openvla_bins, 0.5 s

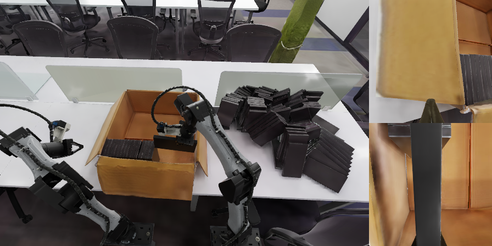R -21 82 741, -32 52 79, 9 -81 57, 15. L -455 105 758, 39 3 92, 90 -22 -38, 0. Camera 890, 1 -63 -78

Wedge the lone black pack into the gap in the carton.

123 155 165 122 141 119 0 128 128 128 128 128 128 0
